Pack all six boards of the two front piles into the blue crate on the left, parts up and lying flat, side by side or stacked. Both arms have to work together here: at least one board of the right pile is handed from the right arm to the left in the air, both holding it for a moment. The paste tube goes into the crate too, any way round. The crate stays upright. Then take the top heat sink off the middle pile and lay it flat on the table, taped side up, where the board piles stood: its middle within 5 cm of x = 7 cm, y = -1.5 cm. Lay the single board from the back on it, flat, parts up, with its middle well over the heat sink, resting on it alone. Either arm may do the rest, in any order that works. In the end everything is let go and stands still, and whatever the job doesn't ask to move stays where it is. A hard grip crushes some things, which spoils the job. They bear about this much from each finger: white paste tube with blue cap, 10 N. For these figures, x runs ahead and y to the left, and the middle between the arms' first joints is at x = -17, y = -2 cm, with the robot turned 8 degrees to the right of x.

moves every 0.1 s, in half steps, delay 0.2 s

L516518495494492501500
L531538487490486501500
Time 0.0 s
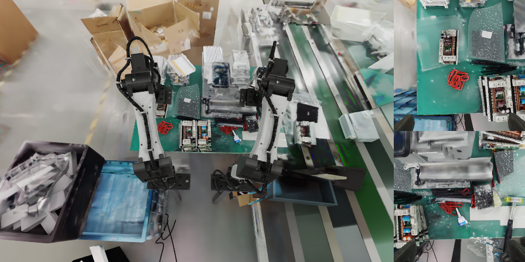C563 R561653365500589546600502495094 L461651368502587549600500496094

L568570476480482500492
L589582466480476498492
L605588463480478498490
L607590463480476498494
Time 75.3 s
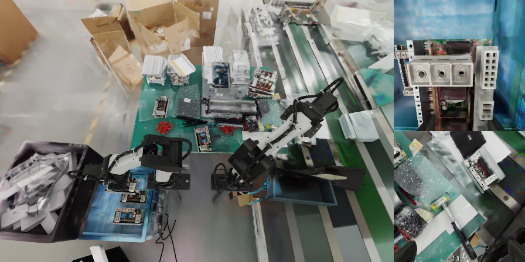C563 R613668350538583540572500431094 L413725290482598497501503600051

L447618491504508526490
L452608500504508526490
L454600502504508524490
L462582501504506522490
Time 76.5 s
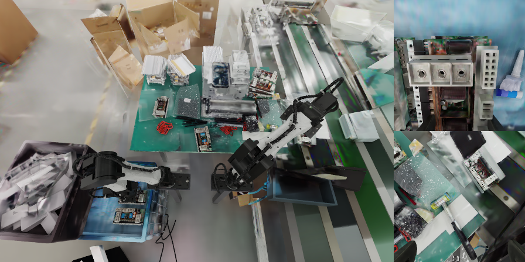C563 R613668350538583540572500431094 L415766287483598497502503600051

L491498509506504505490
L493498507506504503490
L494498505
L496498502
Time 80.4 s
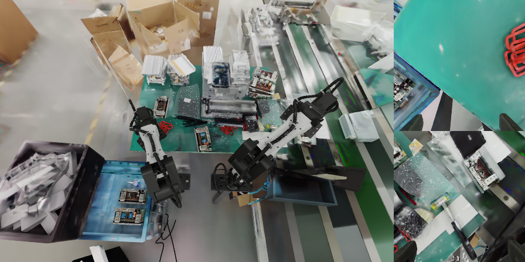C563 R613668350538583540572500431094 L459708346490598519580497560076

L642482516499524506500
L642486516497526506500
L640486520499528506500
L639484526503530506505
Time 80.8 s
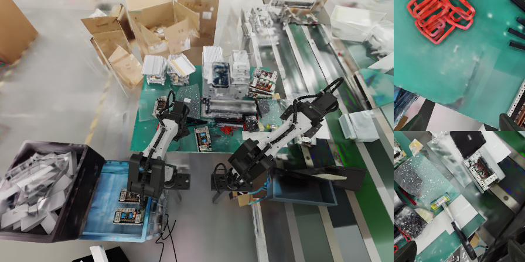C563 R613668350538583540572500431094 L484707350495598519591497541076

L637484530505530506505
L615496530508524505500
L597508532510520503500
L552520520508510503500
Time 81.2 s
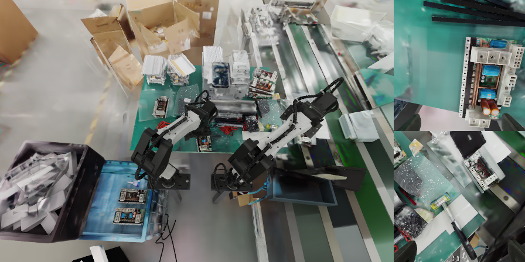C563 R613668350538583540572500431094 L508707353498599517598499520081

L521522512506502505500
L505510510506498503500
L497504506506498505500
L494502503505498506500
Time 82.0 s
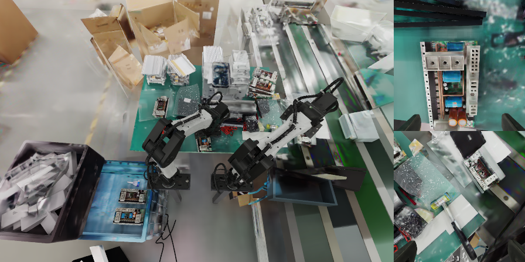C563 R613668350538583540572500431094 L516711355499598519599498516081

L492502497
L494502495
L494504495
L495502494
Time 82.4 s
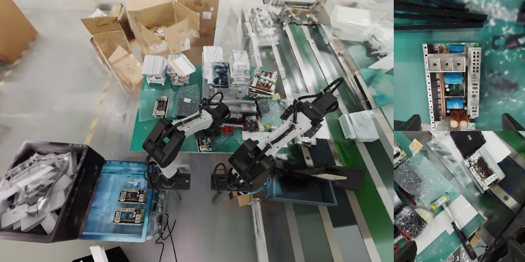C563 R613668350538583540572500431094 L515711356497598521599500516081

L498500496
hold
hold
L504524504502498498500
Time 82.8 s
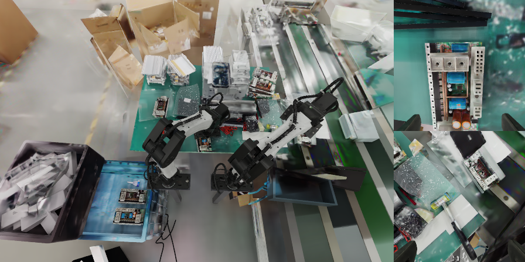C563 R613668350538583540572500431094 L515711355496598520599501516081

L511550509504498496500
L506560505502498498500
L504558504500500500500
L506534505
L509516509
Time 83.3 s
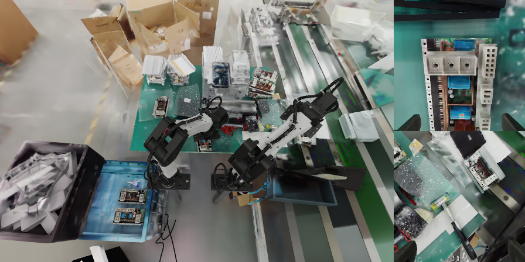C563 R613668350538583540572500431094 L514719354494598519599502517081

L511506509
L509506507
L505506506
L502506504
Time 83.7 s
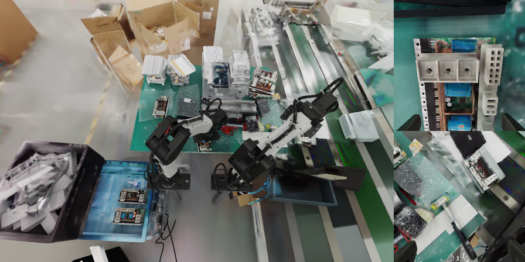C563 R613668350538583540572500431094 L514721354496598520599501517081

L502506504
L500504502
hold
hold
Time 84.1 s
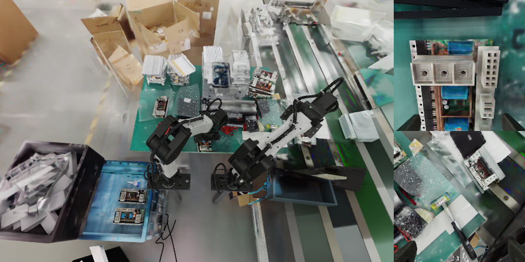C563 R613668350538583540572500431094 L515721355496598520599501517081

hold
L498500500500500500460
L500500500500500500460
L500500500500500500460
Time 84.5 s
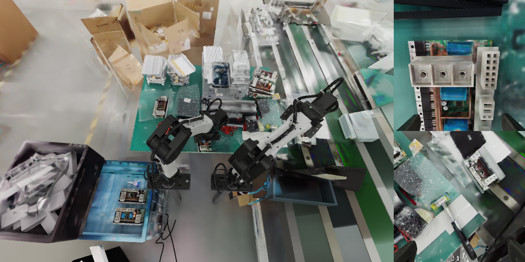C563 R613668350538583540572500431094 L515721355496598520599501517063

L498500500498500500460
L498500500498500500460
L498500500500500500460
L491470491494498505490
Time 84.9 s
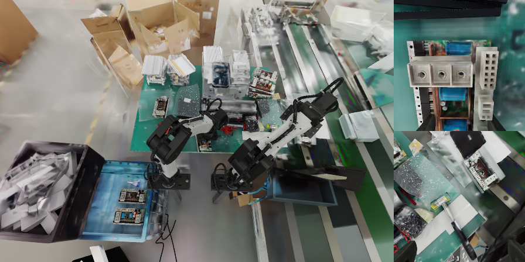C563 R613668350538583540572500431094 L515721355496598520599501517051

L482440481491494507490
L456412484496478504490
L433388488502464498490
L388404482506456495490
L351430477506452497490
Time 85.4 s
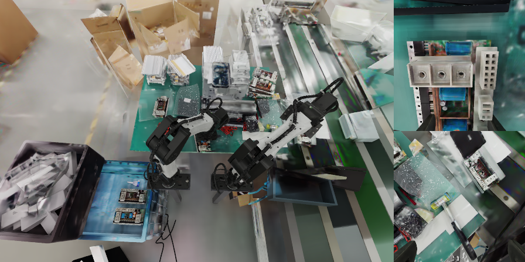C563 R613668350538583540572500431094 L509713353493598518597502525051

L332464462500456500490
L323490447494460505490
L329494449494468503490
L339490454496472500490
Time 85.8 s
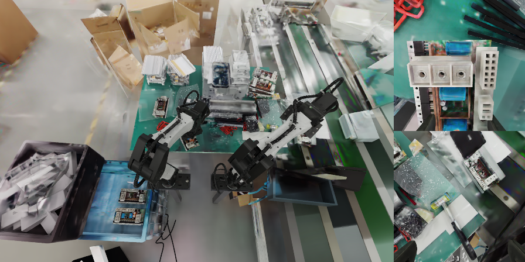C563 R613668350538583540572500431094 L486708351490598519586500550051

L346490455500474498490
L352492455500476498490
L356500442502474498490
L362502438504474498490
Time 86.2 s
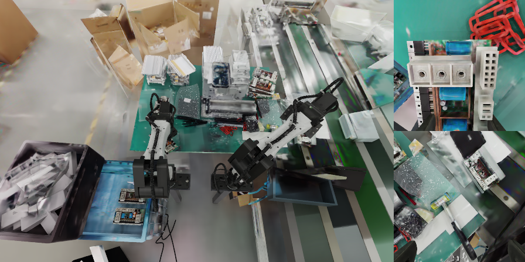C563 R613668350538583540572500431094 L456708344483598513569502573051

L373508425508474499490
L379510420512474503490
L390518407513476507490
L397524399513476509490
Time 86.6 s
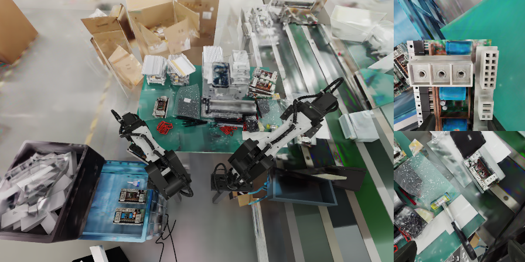C563 R613668350538583540572500431094 L433711328483598505545503589051

L406528388511474511490
L407530382509470515490
L401538380508470519490
L395548379506468524490
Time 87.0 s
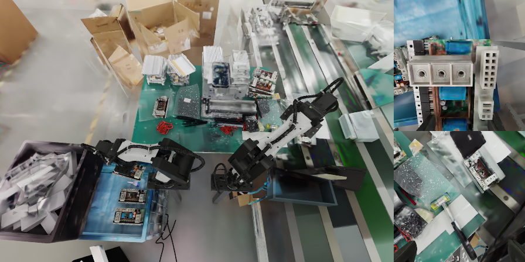C563 R613668350538583540572500431094 L420717305483599500519503598051

L404580410506482528490
L412606439503494530490
L438618477504506528490
L449612494504508526490
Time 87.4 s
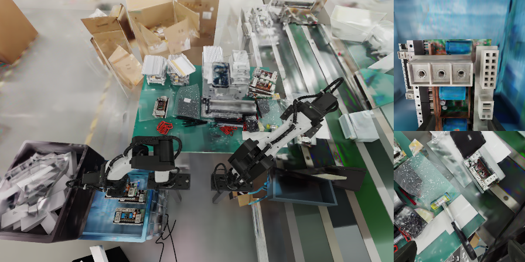C563 R613668350538583540572500431094 L413733287484599497500503600051

L456588500504506526490
L460570499504504524490
L468548501504504522490
L480536502505502516490
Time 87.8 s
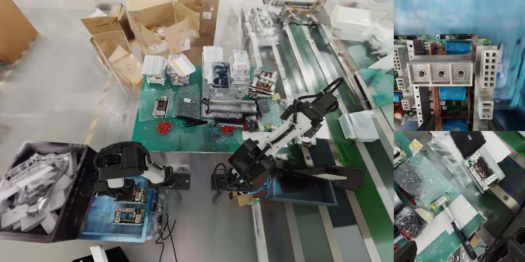C563 R613668350538583540572500431094 L416753287487599498502502600051

L478514502505502516490
L474502502505502516490
L470494503505502516490
L472494504507502513490
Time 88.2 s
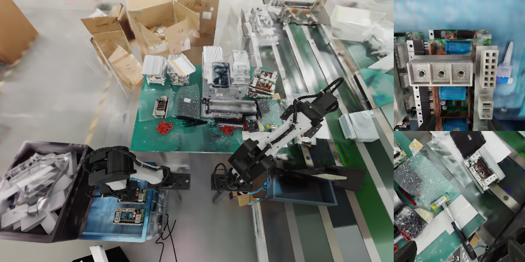C563 R613668350538583540572500431094 L416758287485599498502503600051

L478494506507502509490
L480494506507504509490
L482496506505504508490
L486496503503502506490
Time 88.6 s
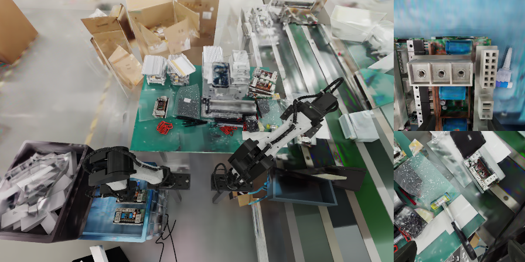C563 R613668350538583540572500431094 L415758287483599499502502600051

L490496503
L494498501
L494498501
L494498499
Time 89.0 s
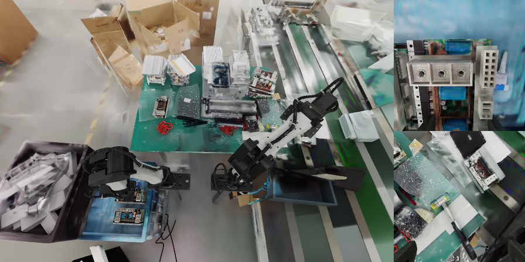C563 R613668350538583540572500431094 L414758287481598501503500600051

L496498498
L496498498
L496498498
L496498498
L496498498
L496498498
L496498498
L496498498
L492506499500500502490
L490512497500500504490
L496520498
L504526502500500498490
L506520501502500498518
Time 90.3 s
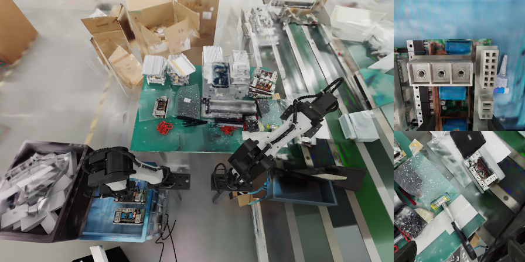C563 R613668350538583540572500431094 L413759287479598500503500600051

L506512501500500498518
L502506500500500500516
L504506502
L508506501
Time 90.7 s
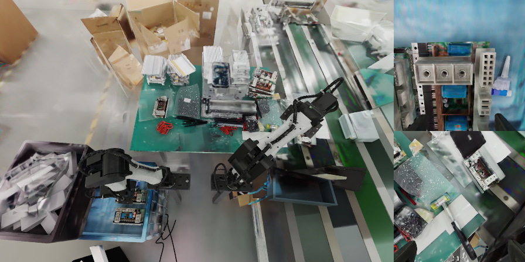C563 R613668350538583540572500431094 L412760287479598500503500600067

L510508501
L529482506503500488500
L545456510504500480500
L563412511506502479500
L579382511506502479500
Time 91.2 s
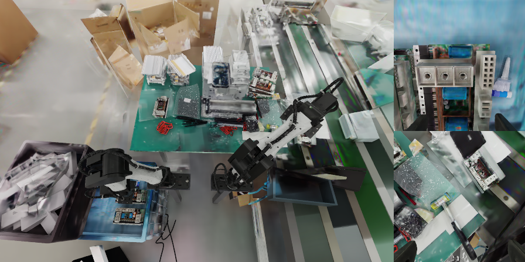C563 R613668350538583540572500431094 L413759287480598501503500600067

L579362513509506483500
L586362519514510481500
L578370547515514485500
L566372571513518491500
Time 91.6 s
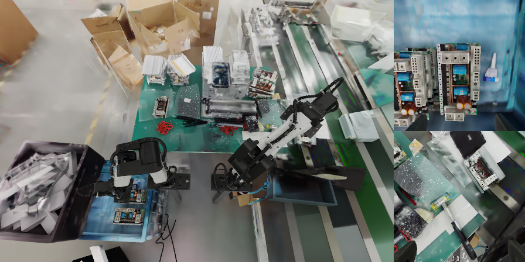C563 R613668350538583540572500431094 L415736286475597500505501600067

L569390604514518495496
L571404624516516497500
L570418630514510499500
L565422625510504501500
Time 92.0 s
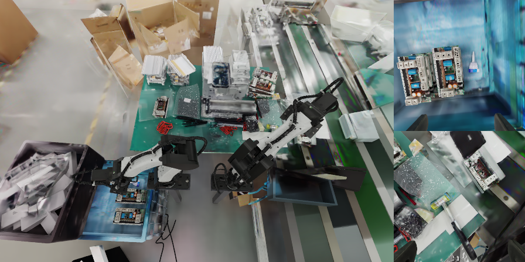C563 R613668350538583540572500431094 L418715300467594507519499598064

L561424619506502503500
L554422610505498508500
L553424606505496512495
L553424604505496516495
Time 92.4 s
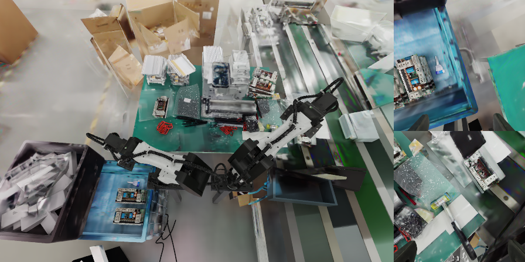C563 R613668350538583540572500431094 L427702326466592521538493592064

L555428604503498516500
L555434604503500516500
L557438601504502518500
L561438601504504520500
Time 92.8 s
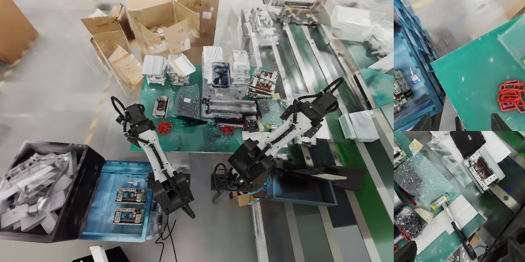C563 R613668350538583540572500431094 L439690349464588531551491585060

L565436601506506522500
L567434603506508524500
L567438603506510524495
L567440603504512524495
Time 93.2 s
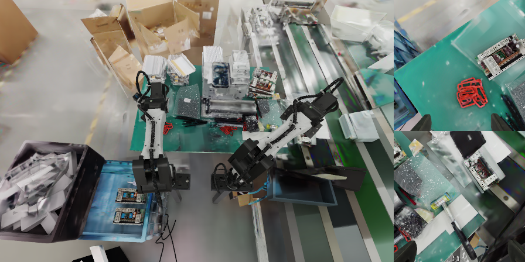C563 R613668350538583540572500431094 L454682370463584539563492578060

L565440603504512524500
L565440603504514524500
L567442601504516526500
L569444600502518526500
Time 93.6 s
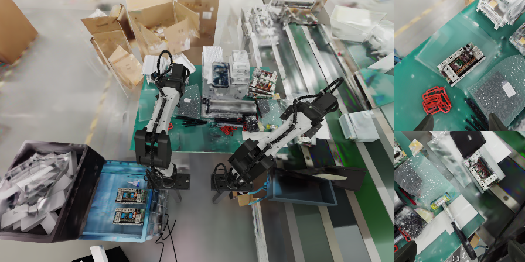C563 R613668350538583540572500431094 L468673391463580548572493569055

L567450603502520526495
L563454605502522526495
L534482591500516524500
L511506581500508520500
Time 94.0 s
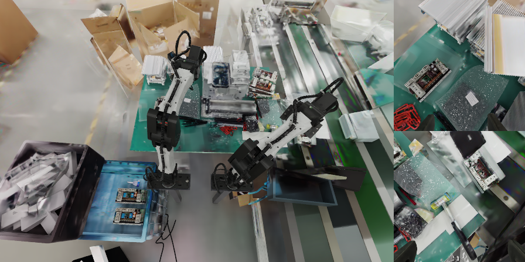C563 R613668350538583540572500431094 L483664413464574557580493559051

L486526547495502516500
L476528528495498514500
L475510514499496510500
L477500510503496508500
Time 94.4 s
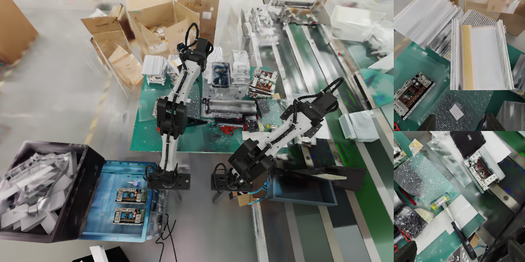C563 R613668350538583540572500431094 L487668422464573558584498554051

L479498510503496508500
L483498508503496508500
L485500507503496508500
L485500507503496508500
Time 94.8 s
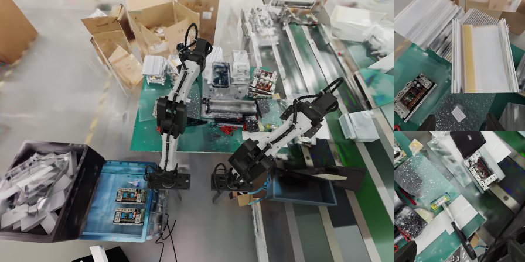C563 R613668350538583540572500431094 L486668423464573558584499554051

L484500505503496508500
L486504503501496506500
L492506501
L496508498
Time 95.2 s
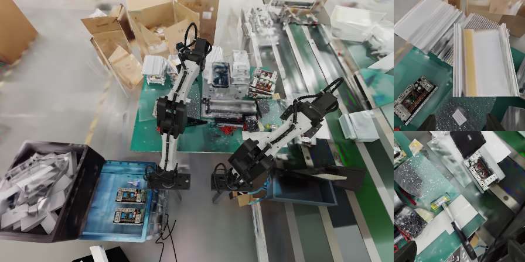C563 R613668350538583540572500431094 L484667424462571559583499555051

L500508498
L500506498
L502506498
L502506498
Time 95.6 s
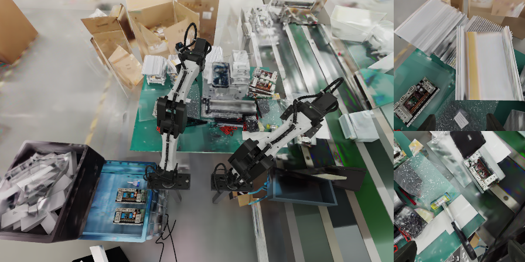C563 R613668350538583540572500431094 L484667424460571558583501556051

L502504498
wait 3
L486510523
L472520549498504500500
L453526578
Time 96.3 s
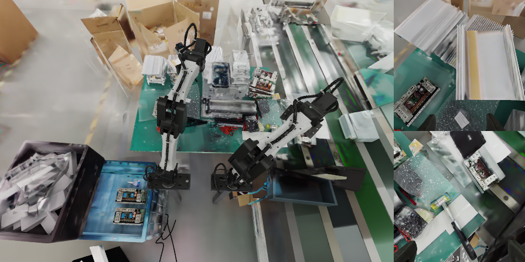C563 R613668350538583540572500431094 L483668424460571558583501556051

L442518597506504495500
L455504586511504493500
L474496569513506493500
L496494547511508493500
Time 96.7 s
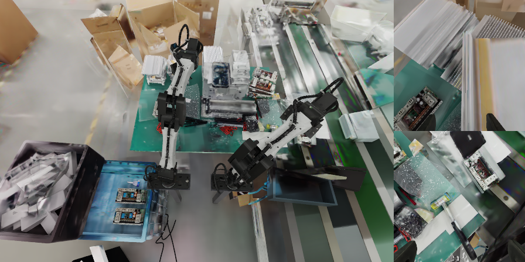C563 R613668350538583540572500431094 L471678436457573553581505558051

L505494540513508493500
L506500528511506493500
L504508520508504495500
L503512512504504496500
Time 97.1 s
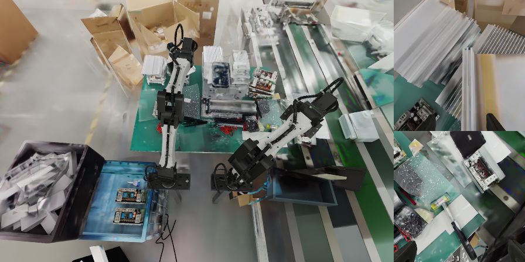C563 R613668350538583540572500431094 L471680440458571556582503557051

L505504508504504496500
L504504504500504496500
L504504500498504496500
L504502498498504496500
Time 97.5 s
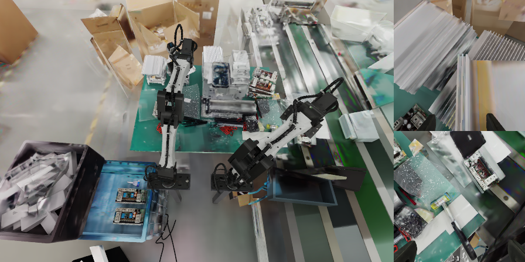C563 R613668350538583540572500431094 L471681442458570558582502557051

L504502498498504496500
L504502498498504496500
L504502496498504496500
L504502496
L504502496
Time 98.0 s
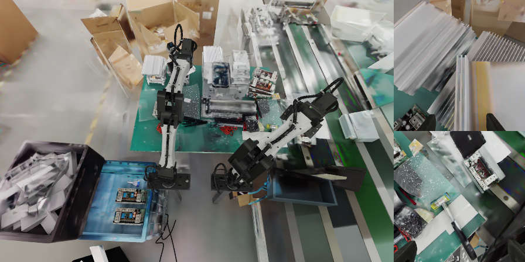C563 R613668350538583540572500431094 L471681443459570558582501557051

L503502494
L501502494
L501502494
L501502494496500500460
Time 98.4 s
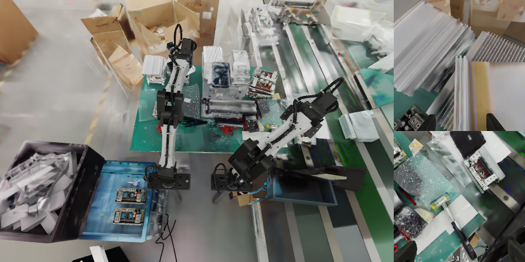C563 R613668350538583540572500431094 L471681443460570559583500556051

L501502494496500500460
L497500492496498502468
L497500494498498502487
L499500494498498502488
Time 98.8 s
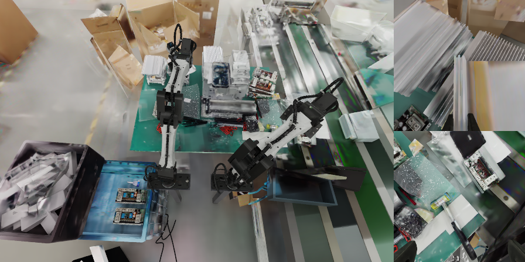C563 R613668350538583540572500431094 L471681443461571559583499555013

L497500494498498502488
L499472492
L499446490496498500490
L492436451502498500490
L487436423512498499490
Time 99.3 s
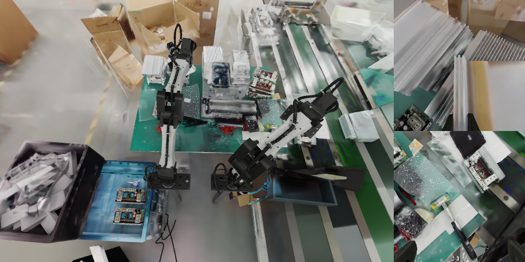C563 R613668350538583540572500431094 L471679440461573555583503555013

L480448379516498499490
L476436360520500498490
L491448370524504498490
L505458391530508497490
